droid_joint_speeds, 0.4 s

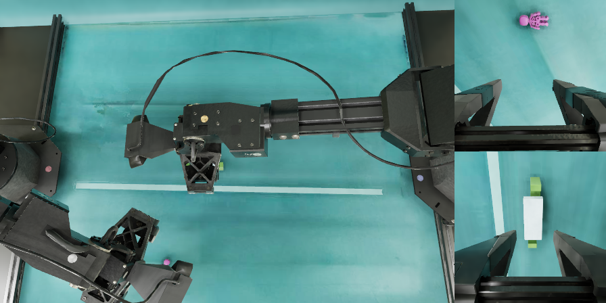R joints -2 40 -26 -1 75 -2, 18 60 65, 1 2 -100, 100 0 1, 32. L joints -29 4 29 0 58 -3, -161 182 79, 0 1 -100, -90 44 0, 51. Camera -137 11 692, 27 1 -96, 0 -100 -1

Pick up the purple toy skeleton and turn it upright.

[0.12, -0.55, 1.00, -0.21, -1.15, 0.31, 0.41, 0.00, 0.03, -0.03, 0.00, 0.00, 0.00, 0.08]
